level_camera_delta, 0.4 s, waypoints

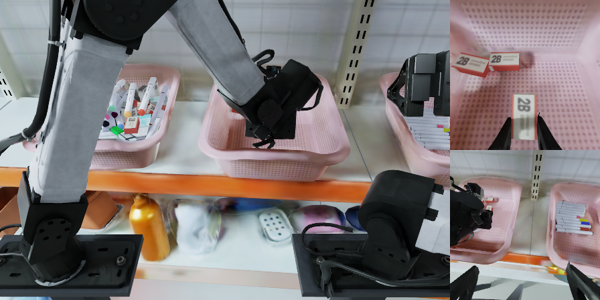R 258 191 352, -2 54 84, 100 1 2, 92. L 94 401 592, 10 60 80, 99 -1 -12, 25. Camera 425, -1 62 78, 100 2 0

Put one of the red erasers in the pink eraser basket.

R500500500 L498503498500501500513
